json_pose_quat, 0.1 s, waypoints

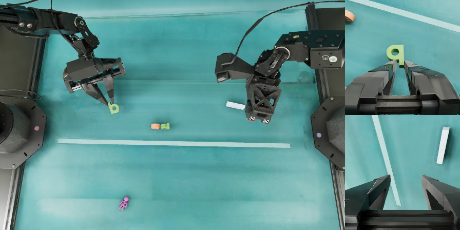R 41 -185 82, -34 8 -94, 91 -20 -35, 36. L 81 194 50, -66 -27 -70, -33 94 -5, 6. Camera -137 11 692, 27 1 -96, 0 -100 -1
{"right": {"position": [0.041, -0.185, 0.082], "rotation": [0.141, -0.768, -0.615, 0.111], "gripper": 0.036}, "left": {"position": [0.081, 0.194, 0.050], "rotation": [0.378, 0.147, -0.910, 0.086], "gripper": 0.006}}

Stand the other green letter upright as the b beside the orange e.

{"right": {"position": [0.042, -0.185, 0.082], "rotation": [0.142, -0.769, -0.613, 0.112], "gripper": 0.037}, "left": {"position": [0.071, 0.184, 0.057], "rotation": [0.295, 0.129, -0.944, 0.076], "gripper": 0.000}}
